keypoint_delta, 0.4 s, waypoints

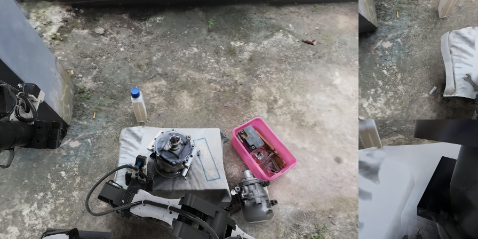R -107 831 260, 21 44 88, 97 -1 -23, 5. L -344 536 257, 2 87 49, 100 2 -7, 92. Camera 1085, 2 87 49, 100 -2 0

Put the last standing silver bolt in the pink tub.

R513440457494504499484506502 L500500500500500500500499500
